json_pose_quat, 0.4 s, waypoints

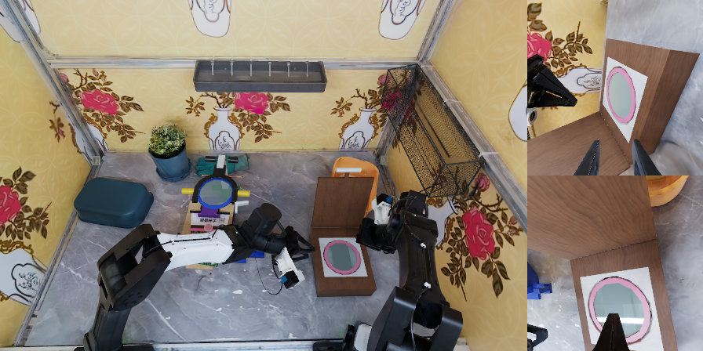R 278 -354 144, 45 27 -85, -18 -91 -38, 0. L 241 -202 126, -1 -88 -47, -13 47 -88, 29. Camera -133 -62 902, 64 -2 -76, -2 -100 1
{"right": {"position": [0.278, -0.354, 0.144], "rotation": [0.170, -0.953, 0.131, -0.212], "gripper": 0.000}, "left": {"position": [0.241, -0.202, 0.126], "rotation": [0.038, 0.053, -0.855, 0.515], "gripper": 0.029}}

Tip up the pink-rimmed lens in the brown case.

{"right": {"position": [0.264, -0.356, 0.132], "rotation": [0.153, -0.969, 0.076, -0.181]}, "left": {"position": [0.262, -0.230, 0.120], "rotation": [-0.008, 0.004, -0.862, 0.506], "gripper": 0.030}}
